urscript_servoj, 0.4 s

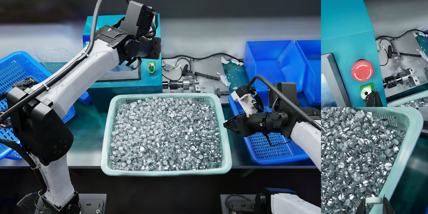R joints -2 66 42 -41 -34 -16, 253 -213 171, 37 56 -74, 45 -81 -38, 19. L joints -31 111 109 -41 -9 -15, 475 45 302, 70 -23 -67, -24 -97 8, 0. Camera -73 -1 779, 54 2 -84, 1 -100 -2
servoj([-0.0405, 1.1537, 0.7253, -0.7101, -0.5988, -0.2802]) # right
rq_move(202) # right
servoj([-0.5438, 1.9446, 1.9103, -0.7242, -0.1525, -0.2656]) # left
rq_move(255) # left

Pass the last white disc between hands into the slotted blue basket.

servoj([-0.3781, 1.3801, 0.8078, -0.8012, -0.3616, -0.6673]) # right
rq_move(214) # right
servoj([-0.5421, 1.9959, 1.9594, -0.6997, -0.2165, -0.1948]) # left
